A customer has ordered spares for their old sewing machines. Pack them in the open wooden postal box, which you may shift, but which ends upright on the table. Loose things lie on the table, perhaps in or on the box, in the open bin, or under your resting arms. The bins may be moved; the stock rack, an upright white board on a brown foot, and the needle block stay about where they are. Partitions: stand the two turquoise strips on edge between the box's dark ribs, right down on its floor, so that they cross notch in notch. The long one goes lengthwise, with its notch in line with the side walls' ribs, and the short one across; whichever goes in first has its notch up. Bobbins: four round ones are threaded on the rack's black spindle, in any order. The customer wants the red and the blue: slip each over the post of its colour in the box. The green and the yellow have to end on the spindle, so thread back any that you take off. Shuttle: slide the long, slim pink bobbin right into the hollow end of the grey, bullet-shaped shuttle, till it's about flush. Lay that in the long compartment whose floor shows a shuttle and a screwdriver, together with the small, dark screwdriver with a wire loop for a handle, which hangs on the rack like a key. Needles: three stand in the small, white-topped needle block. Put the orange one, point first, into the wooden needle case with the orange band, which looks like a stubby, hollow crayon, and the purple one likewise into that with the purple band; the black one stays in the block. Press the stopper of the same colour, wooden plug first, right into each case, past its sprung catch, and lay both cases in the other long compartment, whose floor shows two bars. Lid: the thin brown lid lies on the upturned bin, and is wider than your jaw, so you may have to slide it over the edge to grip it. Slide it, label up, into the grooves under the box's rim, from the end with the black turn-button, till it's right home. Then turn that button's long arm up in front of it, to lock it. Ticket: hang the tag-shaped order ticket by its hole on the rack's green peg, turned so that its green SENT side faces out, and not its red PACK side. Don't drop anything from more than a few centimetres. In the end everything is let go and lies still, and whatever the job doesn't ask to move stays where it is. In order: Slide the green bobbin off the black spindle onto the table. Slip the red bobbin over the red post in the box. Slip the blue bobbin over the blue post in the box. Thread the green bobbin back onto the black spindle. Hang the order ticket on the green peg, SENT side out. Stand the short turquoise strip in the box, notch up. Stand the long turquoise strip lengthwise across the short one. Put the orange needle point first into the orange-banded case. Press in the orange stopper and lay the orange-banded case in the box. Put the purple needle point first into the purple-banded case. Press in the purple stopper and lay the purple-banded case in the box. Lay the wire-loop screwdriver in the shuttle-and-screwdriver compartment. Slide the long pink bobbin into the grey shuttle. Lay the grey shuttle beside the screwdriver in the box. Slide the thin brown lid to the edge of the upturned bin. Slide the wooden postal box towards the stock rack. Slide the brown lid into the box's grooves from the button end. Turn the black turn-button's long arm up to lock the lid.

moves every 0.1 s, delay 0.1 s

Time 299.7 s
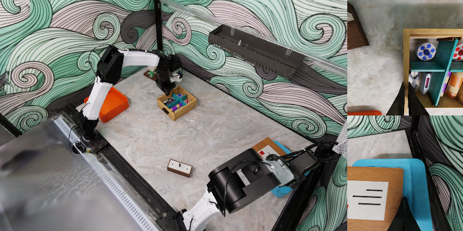C550 R620690331552577537558500419000 L490695448509599508565500424008

L505501512502498497493
L505501510502498497493
L504501509502499498493
L504501509502499498493
L504501509502499498493
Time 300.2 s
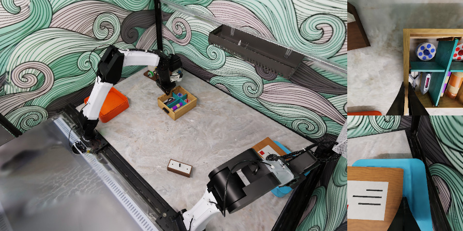C550 R620690331552577537558500419000 L490695449509599508566500424008

L504501508502499498493
L504501508503499498493
L504501508503499498493
L504501507502499498493
L504501507502499498493
L504501507502499498493
L504501507502499498493
L504501507502499498493
L504501507502499498493
L504501506502499498493
L504501506502499498493
L504501506502499498493
R503498496 L498501498501499500493
R506495491 L493501488499498502493
R504491487 L493501489499498502493
R502488485 L493502489498498502493
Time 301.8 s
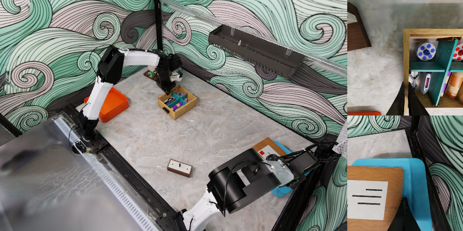C550 R620690330552578536558499419000 L490695449510599508567500425008

R493482490 L493501489498499502517
R483481497 L493501489498499502517
R472485511 L493501489498500502514
R467490521500500503500 L493497486497501503500
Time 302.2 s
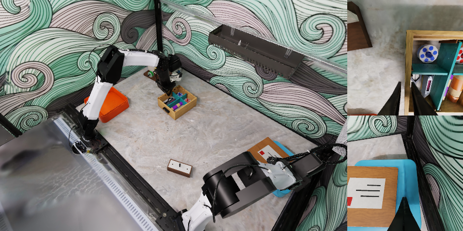C550 R618682327554576536557498418000 L490696450510599509569500427023

R474498521499500503500 L494495486497502503500
R476500523495502501500 L495493488498502503500
R478500521492504498500 L495493490498502502500
R483500515492505498500 L497493492
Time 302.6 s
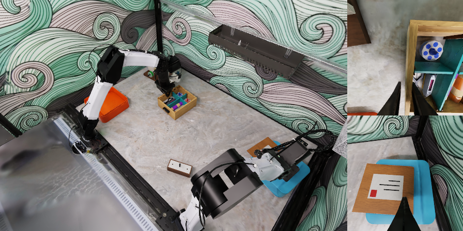C550 R609680336554576535559495420000 L488697448508599507569500427023

R489500514489504494514 L499493495
R498502508485505490506 L500492498
R502504508481505487500 L500485499
R502504512479504485500 L499480499500500499500
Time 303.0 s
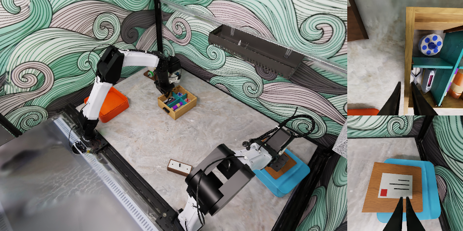C550 R604678342560575527559481421003 L487695447507600506568500427023

R505505513478503485505 L500473499
R509505513477504484506 L502467501
R511501514478504482506 L504467503
R511498515478504481500 L503471502
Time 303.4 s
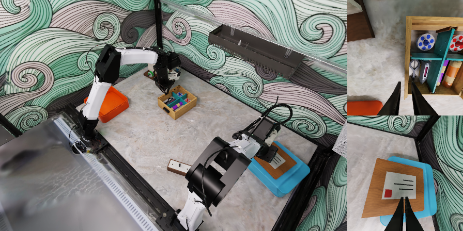C550 R602680348570571512556457429007 L487687447507600506568500427023

R510497515478503481500 L501482501
R510497515478504481500 L501490500
R509497515478504480505 L501496500
R508497516478504480505 L503496502
